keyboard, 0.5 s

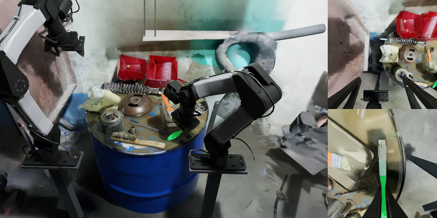R 79 748 761, -3 97 26, 64 21 -74, 9. L -361 471 899, 1 89 46, 100 0 -2, 92. Camera 790, 0 64 77, 100 0 0

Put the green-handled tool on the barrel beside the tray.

R> d3 f16 s4 k6 l6 x9
